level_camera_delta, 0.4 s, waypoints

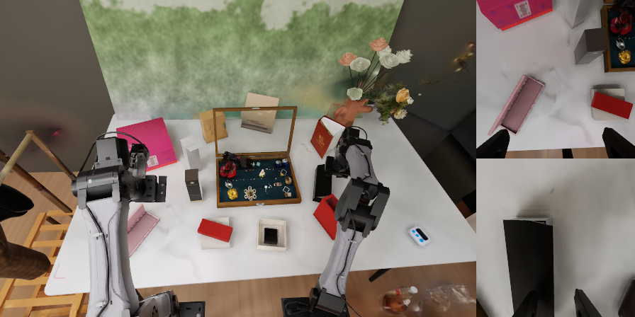R 423 796 564, 9 97 22, 96 -2 -29, 37. L -245 569 340, -2 88 48, 100 1 3, 92. Camera 879, 2 78 63, 100 -2 0

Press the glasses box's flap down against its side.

R512526478491497505495 L500500500
